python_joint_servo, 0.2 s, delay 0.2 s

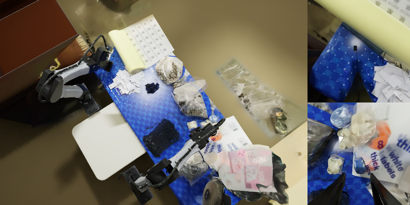R joints 5 117 87 -41 2 8, 461 -279 63, 33 -1 -94, -7 -100 -1, 56. L joints 19 69 31 -23 -4 -12, 251 412 56, 42 23 -88, 52 -85 3, 0. Camera 185 -204 1256, 13 20 -97, 83 -56 0
right.servo_j([0.082, 2.044, 1.518, -0.711, 0.041, 0.146])
right.gripper.move(0.056)
left.servo_j([0.337, 1.211, 0.536, -0.402, -0.076, -0.203])
left.gripper.move(0.000)

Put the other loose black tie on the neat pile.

left.servo_j([0.338, 1.208, 0.545, -0.384, -0.080, -0.199])
